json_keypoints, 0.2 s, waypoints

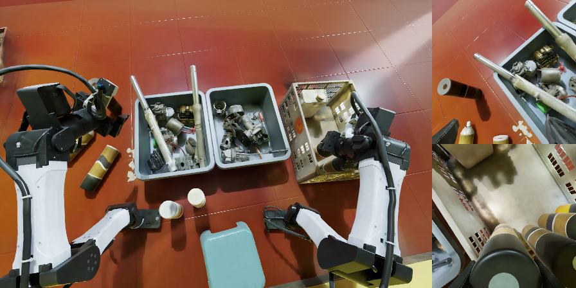R 238 -408 222, 38 -20 -91, -46 -89 0, 57. L 311 312 327, 75 -16 -65, -46 -83 -32, 87. Camera 6 4 818, 37 -2 -93, 1 -100 2
{"right": {"points": [193.2, -384.3, 331.2, 256.0, -373.8, 222.5, 220.5, -441.7, 222.4]}, "left": {"points": [221.7, 330.7, 404.2, 286.9, 266.9, 309.5, 335.8, 356.1, 344.0]}}

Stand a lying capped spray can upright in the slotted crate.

{"right": {"points": [178.1, -384.4, 321.1, 231.5, -392.0, 212.5, 215.0, -423.7, 212.4]}, "left": {"points": [222.1, 332.8, 405.4, 286.0, 267.6, 310.6, 336.3, 357.3, 344.6]}}
